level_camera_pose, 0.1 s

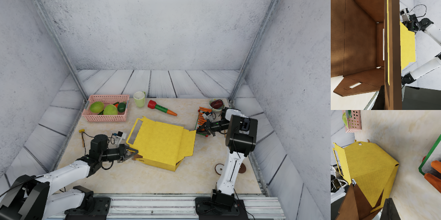R 200 781 524, -85 52 8, 52 85 2, 0. L -146 736 364, 90 33 28, 37 -92 -11, 2. Camera 875, 0 75 66, 100 -1 0
R550695381415552508552585502000 L464684341590533528537408489002

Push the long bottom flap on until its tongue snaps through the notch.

R542695387417555501555583497000 L463684341590534529538408490000
